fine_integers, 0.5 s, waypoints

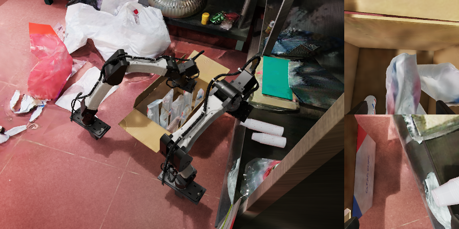R 272 -322 461, 48 0 -88, -2 -100 -1, 94. L 424 -33 226, 47 -8 -88, 3 -99 10, 69. Camera -335 -450 1314, 44 30 -84, 57 -82 1
27166,-32233,46140,-30360,347,-7721,9400,42448,-3322,22640,29590,842,7322,6924

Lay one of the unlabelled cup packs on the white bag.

27164,-32230,46145,-30359,345,-7722,9400,43699,-3591,19052,29399,782,7475,6815
